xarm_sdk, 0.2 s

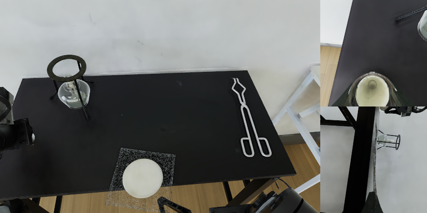R 60 -34 15, 84 54 -10, 5 11 99, 2. L 262 329 40, 62 9 -78, 15 -99 0, 49. Camera -83 10 573, 61 -9 -79, -9 -99 4
right.set_servo_cartesian([59.8, -34.0, 15.3, 95.5, 3.6, 123.1])
right.set_gripper_position(19)
left.set_servo_cartesian([262.4, 328.8, 40.4, 179.6, -38.6, 8.9])
left.set_gripper_position(448)

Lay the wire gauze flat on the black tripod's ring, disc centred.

right.set_servo_cartesian([60.5, -28.1, 33.4, 97.4, 0.2, 121.6])
right.set_gripper_position(0)
left.set_servo_cartesian([262.6, 328.9, 40.4, 179.6, -38.6, 8.9])
left.set_gripper_position(354)
